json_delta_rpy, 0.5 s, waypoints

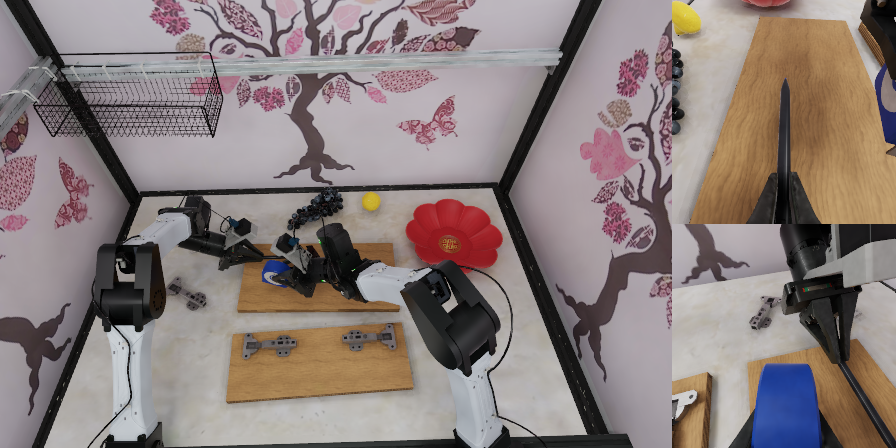R 380 82 114, 23 88 -41, 96 -26 -3, 30. L 464 148 66, 1 -86 -51, -100 -1 -1, 8. Camera -115 -47 891, 63 -1 -77, -2 -100 -1

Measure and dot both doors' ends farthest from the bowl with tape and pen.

{"right": {"position": {"x": 19.3, "y": -67.5, "z": 49.9}, "rotation": {"roll": -7.1, "pitch": 2.4, "yaw": -7.9}, "grip": 0.00}, "left": {"position": {"x": -47.9, "y": 23.1, "z": 57.6}, "rotation": {"roll": 24.5, "pitch": -6.3, "yaw": -7.8}, "grip": 0.00}}
